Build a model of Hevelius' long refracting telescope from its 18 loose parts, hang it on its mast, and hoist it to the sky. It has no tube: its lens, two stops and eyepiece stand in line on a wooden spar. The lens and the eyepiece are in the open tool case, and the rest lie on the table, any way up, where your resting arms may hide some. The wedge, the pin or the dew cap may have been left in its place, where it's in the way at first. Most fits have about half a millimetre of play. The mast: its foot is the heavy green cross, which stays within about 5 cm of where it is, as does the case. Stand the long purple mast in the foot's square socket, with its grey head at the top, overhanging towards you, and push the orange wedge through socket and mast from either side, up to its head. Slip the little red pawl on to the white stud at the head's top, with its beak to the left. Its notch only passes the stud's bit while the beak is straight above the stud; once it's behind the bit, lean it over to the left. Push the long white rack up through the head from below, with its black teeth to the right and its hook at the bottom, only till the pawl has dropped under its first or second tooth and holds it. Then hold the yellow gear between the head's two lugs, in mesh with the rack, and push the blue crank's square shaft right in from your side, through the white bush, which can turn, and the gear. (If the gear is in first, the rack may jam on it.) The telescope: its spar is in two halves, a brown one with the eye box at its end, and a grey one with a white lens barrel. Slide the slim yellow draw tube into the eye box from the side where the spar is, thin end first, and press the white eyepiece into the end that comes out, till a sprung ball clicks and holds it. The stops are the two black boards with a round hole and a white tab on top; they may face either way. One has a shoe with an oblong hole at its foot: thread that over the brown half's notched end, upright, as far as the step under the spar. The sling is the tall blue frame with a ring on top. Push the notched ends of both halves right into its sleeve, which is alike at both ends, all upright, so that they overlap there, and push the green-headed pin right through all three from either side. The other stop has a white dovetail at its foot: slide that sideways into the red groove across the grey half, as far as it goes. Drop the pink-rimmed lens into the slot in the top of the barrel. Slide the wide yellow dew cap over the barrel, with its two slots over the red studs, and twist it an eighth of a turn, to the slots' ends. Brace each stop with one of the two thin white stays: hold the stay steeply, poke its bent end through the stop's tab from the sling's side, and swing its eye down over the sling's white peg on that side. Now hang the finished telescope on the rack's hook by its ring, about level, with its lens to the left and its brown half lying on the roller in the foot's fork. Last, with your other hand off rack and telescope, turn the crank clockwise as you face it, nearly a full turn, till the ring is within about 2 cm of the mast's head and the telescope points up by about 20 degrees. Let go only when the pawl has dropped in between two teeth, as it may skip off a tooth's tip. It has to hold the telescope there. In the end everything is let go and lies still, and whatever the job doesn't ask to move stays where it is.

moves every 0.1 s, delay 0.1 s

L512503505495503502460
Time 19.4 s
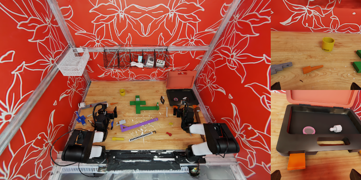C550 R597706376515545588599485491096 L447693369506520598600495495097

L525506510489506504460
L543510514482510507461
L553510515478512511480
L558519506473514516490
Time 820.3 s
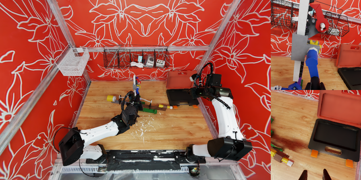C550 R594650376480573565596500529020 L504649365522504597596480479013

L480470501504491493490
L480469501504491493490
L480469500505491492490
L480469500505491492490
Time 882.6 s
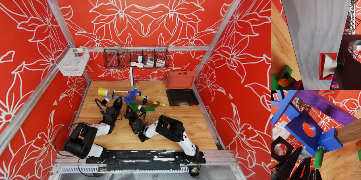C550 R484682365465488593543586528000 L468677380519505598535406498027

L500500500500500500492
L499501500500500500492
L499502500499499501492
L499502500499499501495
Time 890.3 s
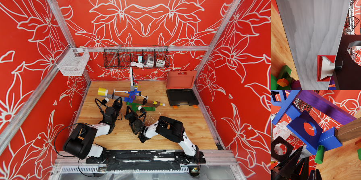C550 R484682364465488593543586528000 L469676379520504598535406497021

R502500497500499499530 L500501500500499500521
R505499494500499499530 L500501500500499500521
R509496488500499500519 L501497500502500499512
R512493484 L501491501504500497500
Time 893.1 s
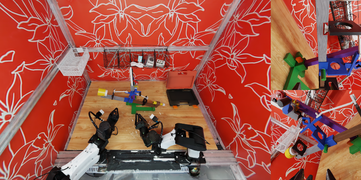C550 R503672343465487593541587528030 L463679354519510598539408502041

R499503499 L501485499506501495500
R499503499 L502485499505501495500
R499502500 L501487499505500495500
R499502500 L501490500504500496500
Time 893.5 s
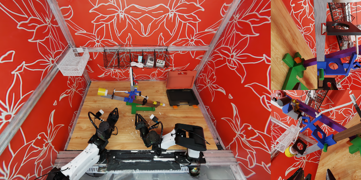C550 R503672342464487593542586528030 L463677354519507598537407499041

R499502500 L501493500503501498500
R499502500 L501497500
R499502500
R500502500
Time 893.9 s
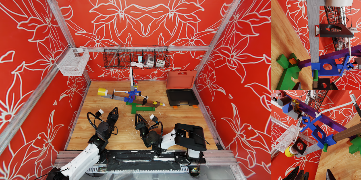C550 R503672342464487593542586528030 L464675354519503598535406496041

R500502500 L500502500
R500502500 L500502500
R500502500 L500502500
L500502500
L500502500
L500502500
L500502500
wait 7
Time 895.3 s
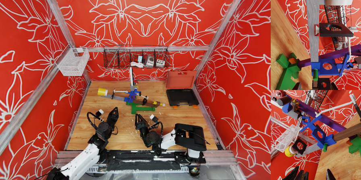C550 R503672342464487593542586528030 L464675354520504598535406496041

hold
hold
hold
hold
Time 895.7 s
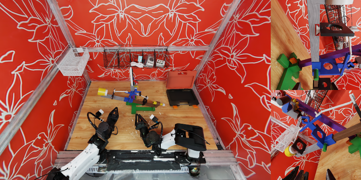C550 R503673342464487593542586528030 L464675354520504598535406497041

done
